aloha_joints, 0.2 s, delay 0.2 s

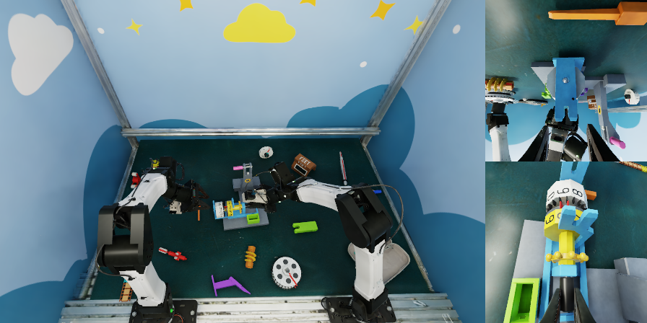R joints 35 118 74 -14 -37 -62, 354 22 59, 5 73 -68, 97 13 21, 15. L joints 1 100 69 -51 44 -99, 333 189 119, 9 -70 -71, 99 12 0, 39. Camera -112 78 906, 63 -3 -78, -2 -100 2
[0.012, 1.752, 1.211, -0.884, 0.760, -1.725, 0.43, 0.606, 2.051, 1.289, -0.251, -0.650, -1.080, 0.16]

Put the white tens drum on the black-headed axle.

[0.012, 1.751, 1.212, -0.886, 0.760, -1.721, 0.42, 0.607, 2.050, 1.287, -0.249, -0.648, -1.080, 0.54]
